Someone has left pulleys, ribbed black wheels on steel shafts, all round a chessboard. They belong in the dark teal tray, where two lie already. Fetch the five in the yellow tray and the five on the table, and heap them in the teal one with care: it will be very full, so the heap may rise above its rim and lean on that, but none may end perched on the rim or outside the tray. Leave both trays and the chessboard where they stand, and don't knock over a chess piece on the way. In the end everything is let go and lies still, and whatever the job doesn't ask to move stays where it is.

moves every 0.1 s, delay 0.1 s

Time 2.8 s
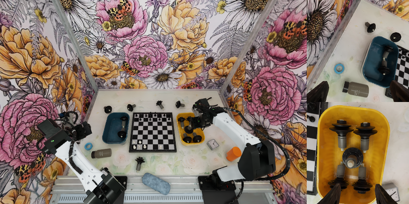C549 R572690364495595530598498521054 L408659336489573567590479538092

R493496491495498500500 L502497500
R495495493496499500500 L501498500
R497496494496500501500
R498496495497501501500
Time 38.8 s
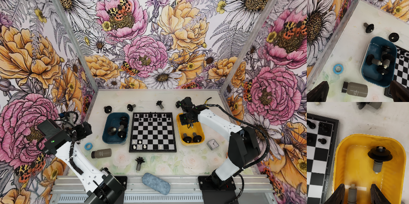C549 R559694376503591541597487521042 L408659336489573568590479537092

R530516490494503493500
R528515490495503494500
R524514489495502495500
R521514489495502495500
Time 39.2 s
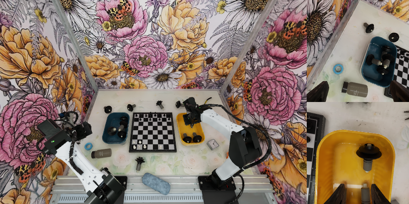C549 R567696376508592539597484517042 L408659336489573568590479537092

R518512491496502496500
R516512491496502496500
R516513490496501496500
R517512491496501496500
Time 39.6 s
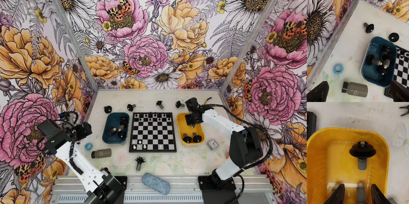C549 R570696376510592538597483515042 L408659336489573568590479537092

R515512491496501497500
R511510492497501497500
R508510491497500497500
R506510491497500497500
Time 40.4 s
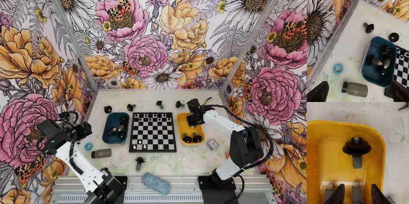C549 R573699375513593535597481514042 L408659336489573568590479537092

R502501498
R501500498
R501501498
R501501498
R501510506502499500500
R502519513504498501500
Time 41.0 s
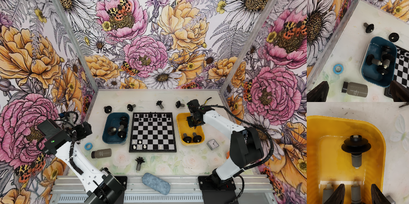C549 R574699374513593535597481515042 L408659336489573568590479537092

R502529522507497502500
R500535530510496502500
R496531528509496502500
R494527526507497503500
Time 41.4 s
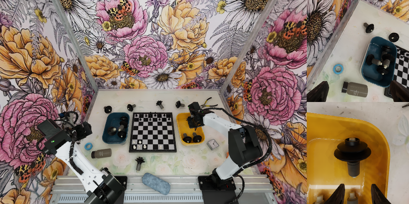C549 R576708377513591539597480515042 L408659336489573568590479537092

R494521525506499503500
R495518521504500503500
R496517515502500502500
R496512509
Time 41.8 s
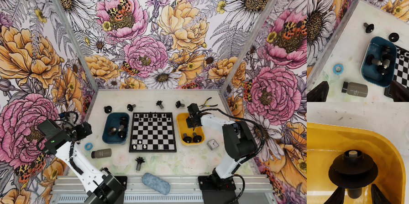C549 R576714383512589543597480515042 L408659336489573568590479537092

R496508507
R497507505
R497508504
R497508503
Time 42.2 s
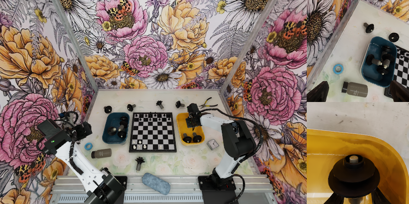C549 R575714384511589545597480515042 L408659336489573568590479537092

R497508503
R498507502499499502460
R498504502500499502460
R499501501500500501474
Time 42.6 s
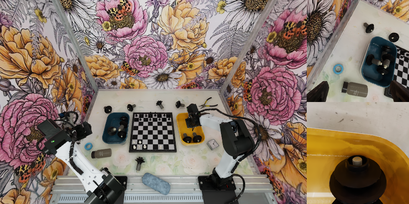C549 R575716384511589544597480516027 L408659336489573568590479537092

R498501501500500501474
R498501501500500501474
R497494500
R496486498
R494475497500499501490
R493464495500498501490
R490448494501497501490
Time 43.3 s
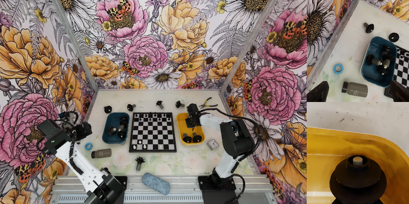C549 R575716383510590542597481517027 L408659336489573568590479537092

R488435496503497501490
R489445500504497501490
R492462499503498500490
R497480496
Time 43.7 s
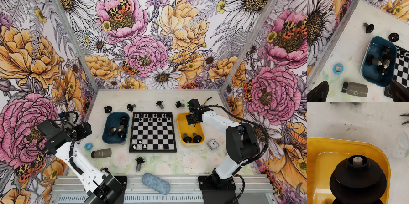C549 R573703383508590544597482518027 L408659336489573568590479537092

R498486496
R497484499
R496483502503499500490
R497483503504500500490
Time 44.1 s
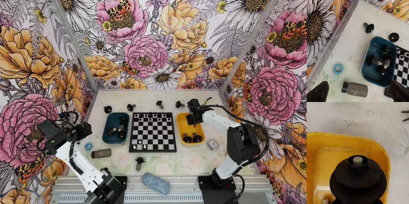C549 R573703381509591541596482519027 L408659336489573568590479537092

R498484505504500500490
R500489503503500500490
R501495502
hold
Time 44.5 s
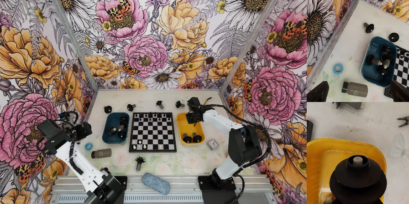C549 R572699382508590544596482520027 L408659336489573568590479537092

R502501500
hold
hold
hold
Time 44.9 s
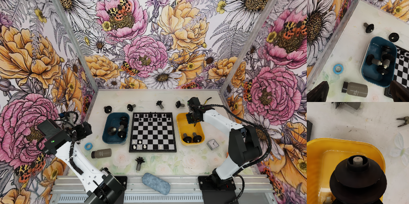C549 R572699382508590544596482519027 L408659336489573568590479537092

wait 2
R487493497500496500490
R475485494500492500490
R463481491501486499490
R458480490501482498490
R467485491501484498490
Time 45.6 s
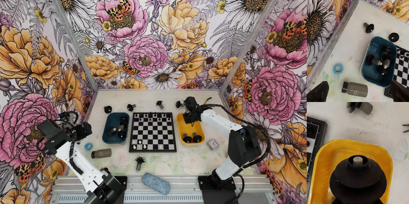C549 R564695381505589545594481528027 L408659336489573568590479537092

R469489491501482496490
R468491490501480495490
R466491490502477494490
R464490492502475494490
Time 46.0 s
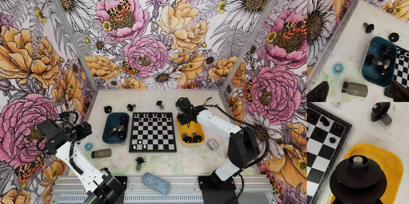C549 R553692377499589546586477546027 L408659336489573568590479537092

R466492493503474493490
R468493494503474493490
R468497494503474493490
R468498494503474493490
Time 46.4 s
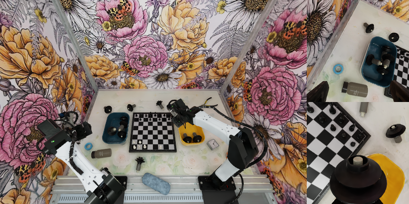C549 R542689374492587548570470565027 L408659336489573568590479537092

R466499495504473493490
R464501496504473493490
R463503497504473493490
R462503497505473493490
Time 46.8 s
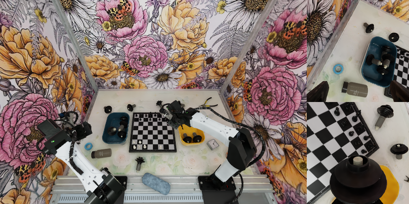C549 R532687371486586549545462581027 L408659336489573568590479537092

R461502497505473494490
R460501497506473494490
R459501497506473495490
R459502496506473494490
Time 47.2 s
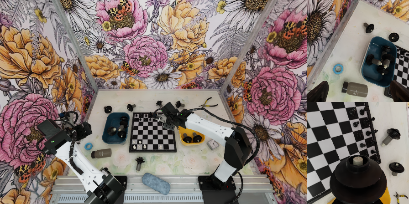C549 R522687368480585549520455587027 L408659336489573568590479537092

R459502496506472494490
R458502496507472494490
R458502495507473495490
R458502495507473495490
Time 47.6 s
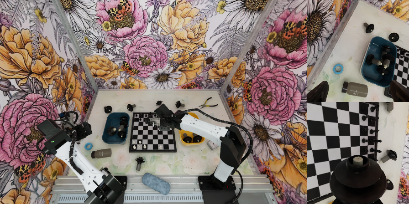C549 R513686366475584548496449586027 L408659336489573568590479537092

R457502494508473495490
R457502495508473495490
R457502494509473495490
R456502494509473495490
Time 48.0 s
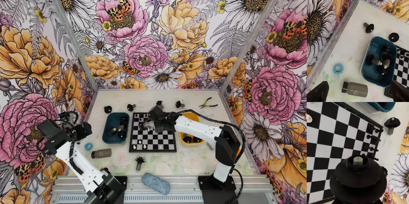C549 R503686364469582548471444578027 L408659336489573568590479537092

R456502493509473495490
R455502493509473495490
R455502492510473495490
R456503492510473495490
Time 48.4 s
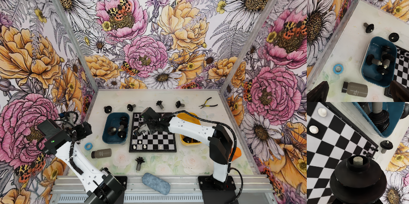C549 R490685361462580546447440560027 L408659336489573568590479537092

R455503492510473495490
R455503492511474495490
R451503491511474495490
R449503488511474495490
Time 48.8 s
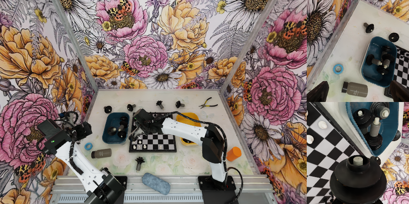C549 R479685359457578545432439541027 L408659336489573568590479537092

R462504491507480497490
R464508490506482496490
R462510490505483496490
R456510490505483497490
